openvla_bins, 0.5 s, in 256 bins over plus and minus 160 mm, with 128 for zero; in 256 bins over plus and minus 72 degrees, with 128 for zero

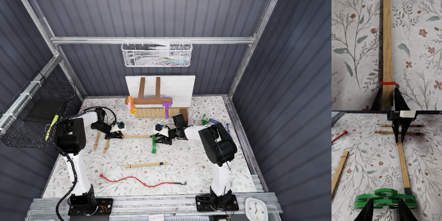R -57 169 926, -88 31 37, -1 -77 63, 34. L -289 165 998, 63 50 59, 0 76 -65, 14. Camera 891, 0 -64 -77

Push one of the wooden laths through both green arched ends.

128 128 128 128 128 128 0 140 128 128 128 128 128 33
